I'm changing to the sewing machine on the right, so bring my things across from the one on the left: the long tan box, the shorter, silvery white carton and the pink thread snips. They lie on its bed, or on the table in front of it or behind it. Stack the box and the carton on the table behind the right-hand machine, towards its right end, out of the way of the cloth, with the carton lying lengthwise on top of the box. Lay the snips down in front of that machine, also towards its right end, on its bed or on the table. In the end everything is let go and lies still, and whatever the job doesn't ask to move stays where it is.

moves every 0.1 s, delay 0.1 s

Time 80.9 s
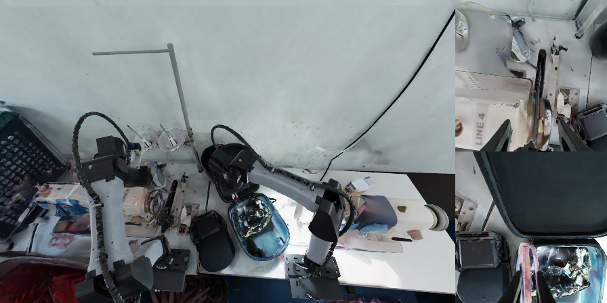C549 R508662340491596525594500534016 L421643339496589546600500509049

R581448489505524506500
R582450487506523506500
R582453486506523505500
R582456483506523505500
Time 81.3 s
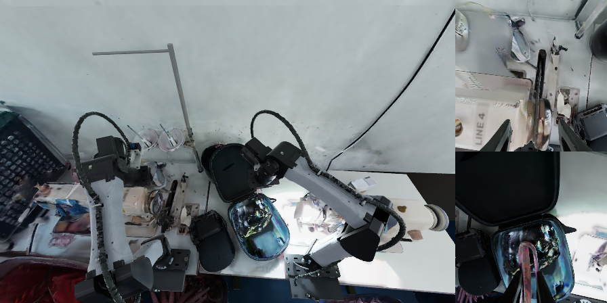C549 R533649338493595529599505510016 L421643339496589546600500509049

R581461480507524504500
R581465477507524504500
R580473473508523503500
R578479471509523503500
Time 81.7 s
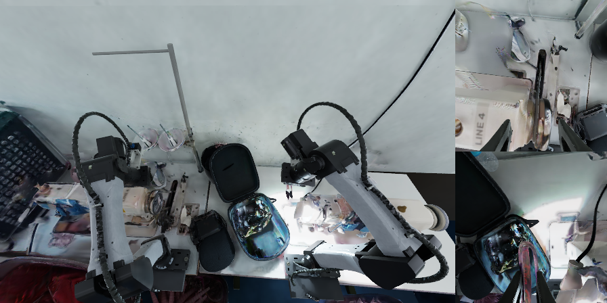C549 R557640335498594535598508484016 L421643339496589546600500509049

R573487467508522501500
R567491466508521499500
R561497461506521497500
R559502458504521496500
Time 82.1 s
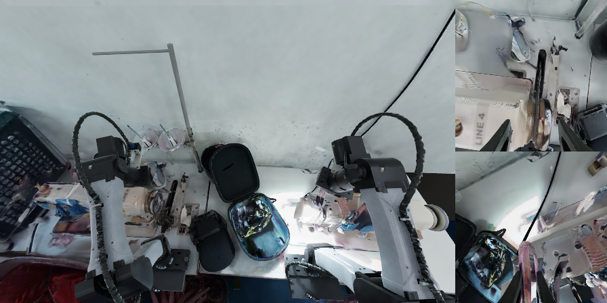C549 R587639325512592537585510448016 L421643339496589546600500509049

R556506452502522495500
R554509450500522493500
R550511449499521493500
R550512450498520491500
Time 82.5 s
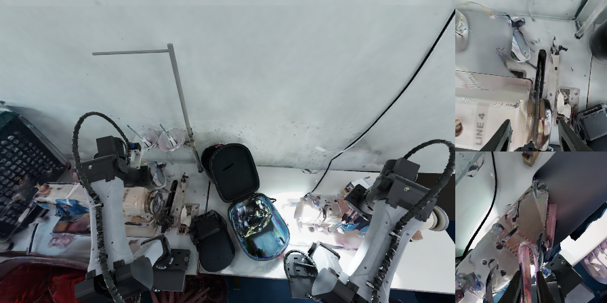C549 R607645306525594524558506419016 L421643339496589546600500509049

R550513456499517490500
R551514460499514489500
R552517468500511489500
R553520474500510489500
